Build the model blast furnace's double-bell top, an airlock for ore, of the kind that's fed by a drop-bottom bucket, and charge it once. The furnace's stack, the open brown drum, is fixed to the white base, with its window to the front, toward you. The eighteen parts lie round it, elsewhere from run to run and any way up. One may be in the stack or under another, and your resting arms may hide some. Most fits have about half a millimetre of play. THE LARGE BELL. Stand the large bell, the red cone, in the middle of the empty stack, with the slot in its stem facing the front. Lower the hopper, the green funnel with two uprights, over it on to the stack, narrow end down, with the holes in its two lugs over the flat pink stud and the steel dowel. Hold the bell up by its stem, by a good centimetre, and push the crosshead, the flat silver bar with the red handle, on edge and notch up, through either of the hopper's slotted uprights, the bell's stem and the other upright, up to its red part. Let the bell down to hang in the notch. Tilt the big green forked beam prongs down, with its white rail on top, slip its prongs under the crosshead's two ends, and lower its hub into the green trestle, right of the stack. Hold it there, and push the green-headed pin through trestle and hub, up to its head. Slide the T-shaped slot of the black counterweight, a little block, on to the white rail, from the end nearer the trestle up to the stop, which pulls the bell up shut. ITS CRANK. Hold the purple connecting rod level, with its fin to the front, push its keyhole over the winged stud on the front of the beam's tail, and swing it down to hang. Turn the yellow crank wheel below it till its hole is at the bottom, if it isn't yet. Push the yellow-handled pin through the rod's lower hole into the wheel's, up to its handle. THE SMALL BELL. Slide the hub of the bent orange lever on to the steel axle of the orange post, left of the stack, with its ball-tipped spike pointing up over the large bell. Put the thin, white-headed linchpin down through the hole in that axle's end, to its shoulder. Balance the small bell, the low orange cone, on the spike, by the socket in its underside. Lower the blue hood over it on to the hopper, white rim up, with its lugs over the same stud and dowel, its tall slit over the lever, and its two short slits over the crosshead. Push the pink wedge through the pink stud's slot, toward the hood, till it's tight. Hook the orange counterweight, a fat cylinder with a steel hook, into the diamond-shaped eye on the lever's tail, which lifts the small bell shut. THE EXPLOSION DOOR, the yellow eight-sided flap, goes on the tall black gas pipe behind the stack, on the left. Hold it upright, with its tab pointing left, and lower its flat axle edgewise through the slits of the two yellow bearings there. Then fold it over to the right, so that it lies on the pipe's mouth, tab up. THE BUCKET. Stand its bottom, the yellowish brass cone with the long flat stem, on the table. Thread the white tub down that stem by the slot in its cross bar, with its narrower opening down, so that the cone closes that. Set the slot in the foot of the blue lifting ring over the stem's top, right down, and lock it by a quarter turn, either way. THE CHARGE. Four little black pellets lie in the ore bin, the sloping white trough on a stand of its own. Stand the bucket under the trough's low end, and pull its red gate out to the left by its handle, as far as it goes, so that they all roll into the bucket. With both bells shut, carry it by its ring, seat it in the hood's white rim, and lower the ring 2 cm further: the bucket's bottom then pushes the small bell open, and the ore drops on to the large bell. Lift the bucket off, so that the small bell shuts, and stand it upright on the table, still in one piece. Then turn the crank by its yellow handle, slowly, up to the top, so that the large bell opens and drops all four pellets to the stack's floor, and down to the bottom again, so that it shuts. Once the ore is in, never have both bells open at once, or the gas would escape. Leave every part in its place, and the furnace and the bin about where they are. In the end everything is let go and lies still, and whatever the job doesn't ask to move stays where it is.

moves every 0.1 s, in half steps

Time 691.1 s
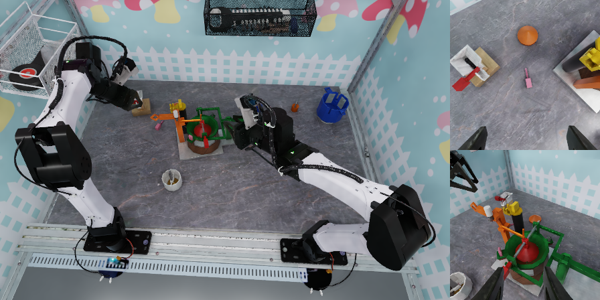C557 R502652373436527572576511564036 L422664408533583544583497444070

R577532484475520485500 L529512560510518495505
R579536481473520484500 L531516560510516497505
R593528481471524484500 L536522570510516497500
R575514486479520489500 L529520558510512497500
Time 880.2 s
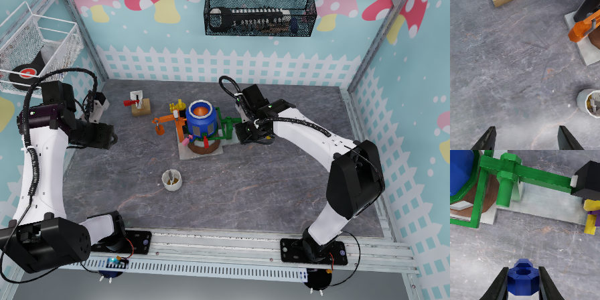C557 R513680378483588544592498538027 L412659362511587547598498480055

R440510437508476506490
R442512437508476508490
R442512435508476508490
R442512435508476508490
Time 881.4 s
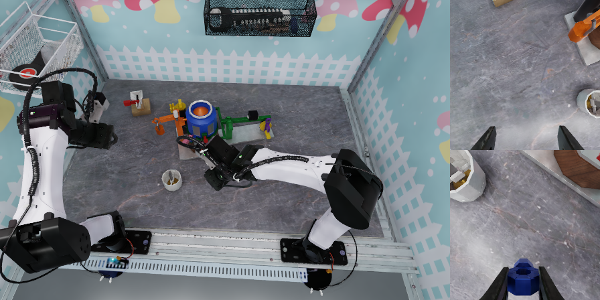C557 R487695346464587535569499573027 L412659362511587547598498480055

R466524460502488504490
R474526467502492502490
R480524473502494504490
R483526475502494502490
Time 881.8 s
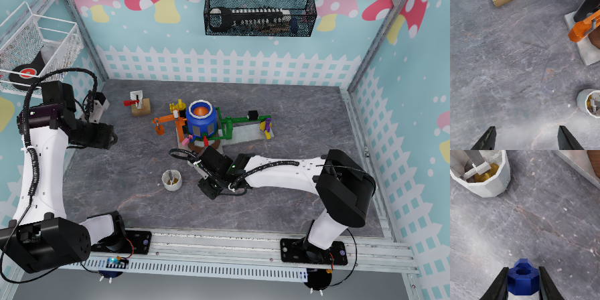C557 R483699341462586533564499577027 L412659362511587547598498480055

R489524479
R491516484
R497514488
R500516492
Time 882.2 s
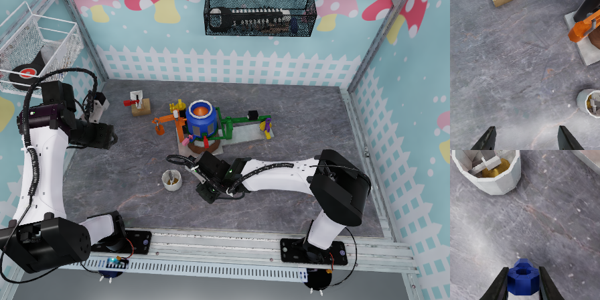C557 R481701339460586532562499579027 L412659362511587547598498480055

R504520494500502502490
R504522494
R504518492
R502516494
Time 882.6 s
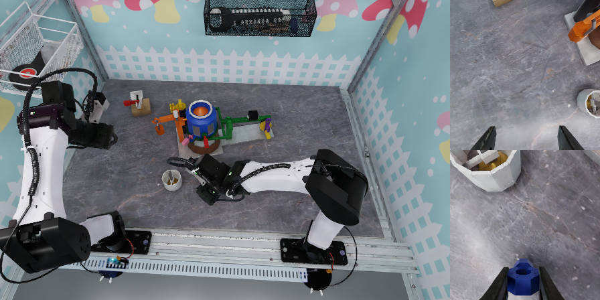C557 R481704339460586532562499579027 L412659362511587547598498480055

R502510494
R502508492
R504504492
R504504492
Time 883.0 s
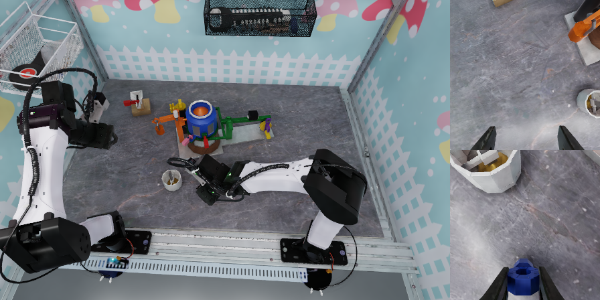C557 R480705339460586532562499579027 L412659362511587547598498480055

R506506492
R506506492
R506506492
R506506492
R506506492
R506504492
R502500494
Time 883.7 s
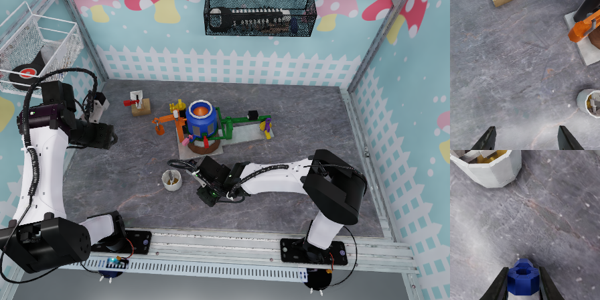C557 R481706338461586532562500578027 L412659362511587547598498480055

R500496498
R498494500
R500494500
R500494500
R500494500
R500494500
R500494500
R500494500
R500494502
R500494502
R500494502
R500500500
R502504498504500500490
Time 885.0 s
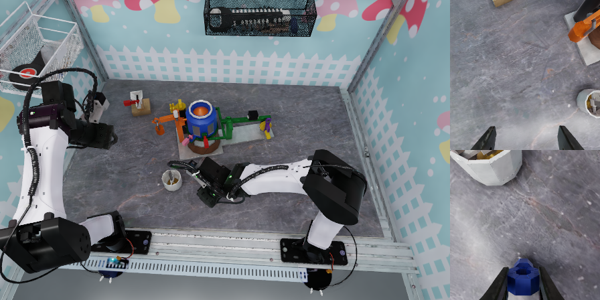C557 R481707338461586532562500578027 L412659362511587547598498480055

R504510498
R502506498
R500506502
R496506504
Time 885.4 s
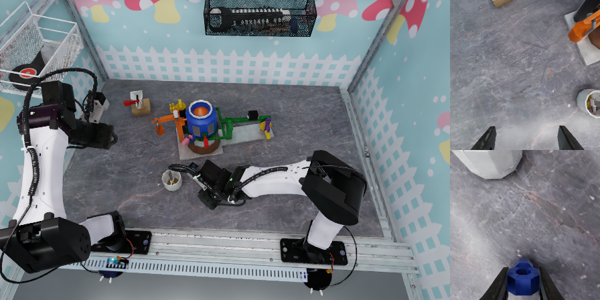C557 R482708337461586533562498578027 L412659362511587547598498480055

R496506502
R498506502
R500506500
R500506500
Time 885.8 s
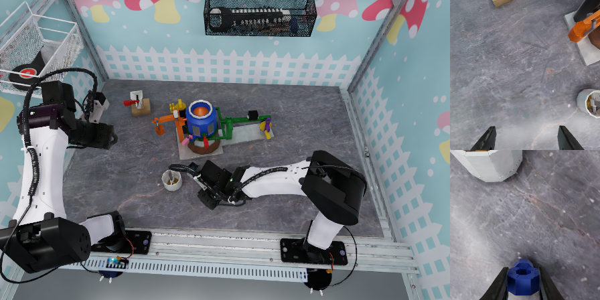C557 R482708337460585533562499578027 L412659362511587547598498480055

R500506500
R500506500
R500506502
R500506502
R500506500
R500506500
R500506500
R502506502
R502506500
R500502500
R500500500
R500500500500500500528
R500500500500500500528
R500500500500500500524
